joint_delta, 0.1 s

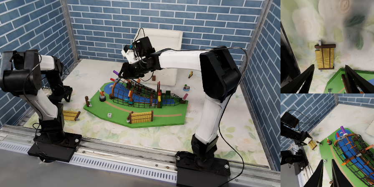R joints 51 90 69 -17 -14 15, 259 75 220, 30 75 -60, 73 -58 -36, 20. L joints 18 69 37 -55 1 -73, 170 361 61, 6 0 -100, 100 2 6, 77. Camera -467 -153 704, 77 15 -62, 20 -98 0

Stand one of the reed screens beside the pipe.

R500500500500500500499 L506509485497486496501
